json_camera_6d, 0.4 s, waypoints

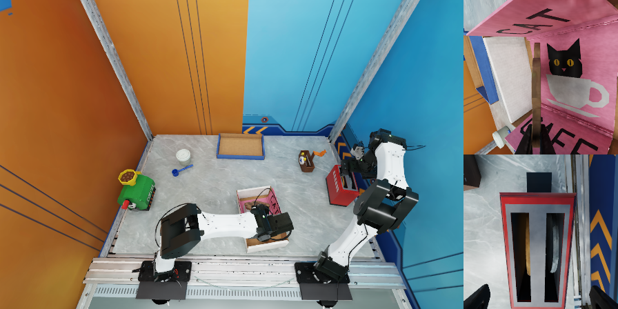R 532 92 839, 3 53 85, 99 12 -11, 92. L 109 241 811, 3 -9 100, -5 99 9, 7. Camera 882, 0 -64 -77
{"right": {"position": [0.532, 0.092, 0.839], "rotation": [0.164, -0.838, 0.520, 0.986, 0.122, -0.113], "gripper": 0.092}, "left": {"position": [0.109, 0.241, 0.811], "rotation": [0.998, 0.057, -0.027, -0.054, 0.994, 0.090], "gripper": 0.007}}

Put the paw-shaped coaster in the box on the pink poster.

{"right": {"position": [0.533, 0.091, 0.839], "rotation": [0.167, -0.838, 0.519, 0.985, 0.125, -0.115], "gripper": 0.093}, "left": {"position": [0.117, 0.247, 0.823], "rotation": [0.998, 0.043, -0.043, -0.039, 0.996, 0.078], "gripper": 0.043}}
